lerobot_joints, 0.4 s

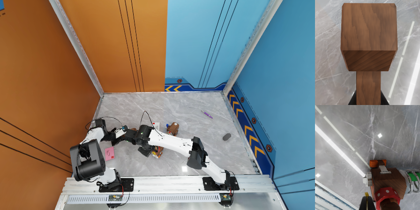R joints 70 134 134 -91 6 18, 167 109 113, 10 -6 -99, 79 -60 12, 3. L joints 19 88 47 -42 38 87, 279 294 53, 29 -55 -78, -93 -37 -8, 22. Camera -113 53 892, 63 0 -78, -1 -100 -2
{"right_j1.pos": 70.3, "right_j2.pos": 134.1, "right_j3.pos": 134.4, "right_j4.pos": -90.7, "right_j5.pos": 6.5, "right_j6.pos": 17.5, "right_grip.pos": 3, "left_j1.pos": 19.3, "left_j2.pos": 88.1, "left_j3.pos": 46.9, "left_j4.pos": -42.4, "left_j5.pos": 38.1, "left_j6.pos": 86.8, "left_grip.pos": 24}

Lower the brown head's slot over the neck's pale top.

{"right_j1.pos": 70.3, "right_j2.pos": 133.9, "right_j3.pos": 133.3, "right_j4.pos": -90.6, "right_j5.pos": 6.5, "right_j6.pos": 17.6, "right_grip.pos": 3, "left_j1.pos": 19.3, "left_j2.pos": 88.1, "left_j3.pos": 46.9, "left_j4.pos": -42.4, "left_j5.pos": 38.1, "left_j6.pos": 86.8, "left_grip.pos": 0}
